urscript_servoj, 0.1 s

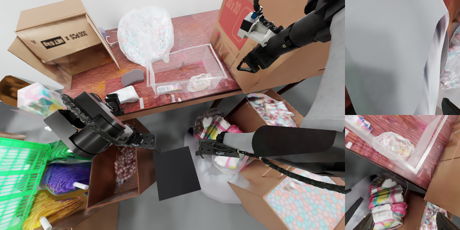R joints -13 76 99 -84 -17 -59, 275 -246 330, 52 17 -84, 69 -67 29, 73. L joints 54 69 18 0 31 -60, 226 396 56, 74 14 -65, 63 16 76, 93. Camera -83 -16 585, 41 9 -91, 10 -99 -5
servoj([-0.2257, 1.3255, 1.7339, -1.4717, -0.2898, -1.0329]) # right
rq_move(57) # right
servoj([0.9501, 1.1966, 0.3205, 0.0004, 0.5443, -1.0521]) # left
rq_move(0) # left

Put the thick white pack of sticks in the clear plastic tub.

rq_move(60) # right
servoj([0.8992, 1.2735, 0.3327, 0.1072, 0.4841, -1.0974]) # left
